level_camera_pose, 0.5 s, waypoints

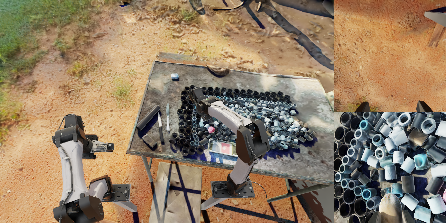R 226 828 558, 35 80 50, 38 36 -85, 24. L -339 786 306, 0 98 19, 0 19 -98, 51. Camera 955, 0 83 55, 100 0 0
R557707389535580550538536415024 L415696326500598519500519402051

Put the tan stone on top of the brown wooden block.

R537703380528577557546541421020 L416696327502598522499522402052
